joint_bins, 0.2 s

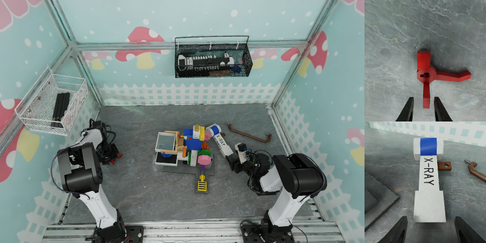R joints 3 103 15 65 -24 -10, 349 -218 47, 81 45 -37, 48 -88 0, 64. L joints 16 107 72 -54 -1 -17, 321 402 37, 0 2 -100, 56 -83 -1, 30. Camera -121 48 892, 63 -1 -77, -1 -100 0

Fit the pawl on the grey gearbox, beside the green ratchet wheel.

128 128 128 128 128 128 172 128 130 126 132 128 128 81
